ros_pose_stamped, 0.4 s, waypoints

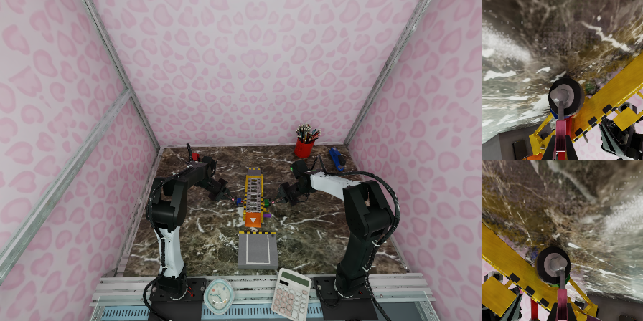R 330 -87 62, -2 66 -75, -82 -44 -37, 8. L 349 116 64, -11 -66 -74, 74 -56 39, 8. Camera -122 59 876, 65 1 -76, -1 -100 -2
right_pose: {position: {x: 0.3296, y: -0.0874, z: 0.0623}, orientation: {x: -0.829, y: 0.431, z: 0.172, w: 0.311}}
right_gripper: {position: 0.0081}
left_pose: {position: {x: 0.3491, y: 0.1160, z: 0.0643}, orientation: {x: 0.861, y: 0.360, z: -0.190, w: 0.305}}
left_gripper: {position: 0.0082}

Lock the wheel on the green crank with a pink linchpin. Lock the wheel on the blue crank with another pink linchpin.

right_pose: {position: {x: 0.3328, y: -0.0862, z: 0.0590}, orientation: {x: -0.831, y: 0.427, z: 0.167, w: 0.316}}
right_gripper: {position: 0.0000}
left_pose: {position: {x: 0.3473, y: 0.1135, z: 0.0596}, orientation: {x: 0.860, y: 0.363, z: -0.192, w: 0.302}}
left_gripper: {position: 0.0000}
